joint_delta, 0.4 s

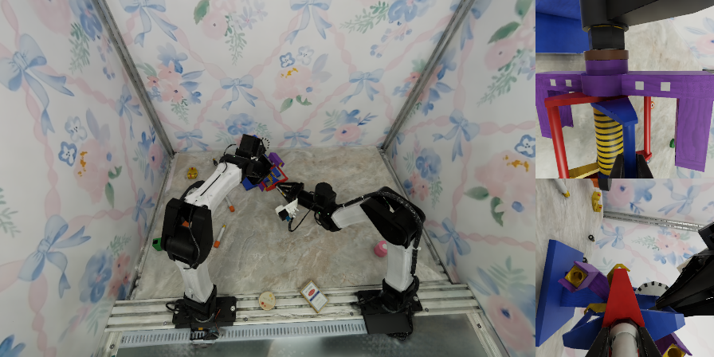R joints 35 115 49 63 -19 -99, 394 35 149, 59 81 -6, -7 12 99, 21. L joints -22 103 88 -34 14 -59, 435 81 197, 48 -48 -74, 34 -67 66, 8. Camera -123 113 859, 62 -3 -78, -5 -100 1

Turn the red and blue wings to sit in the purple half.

R501498496501518501479 L510501478475482521497
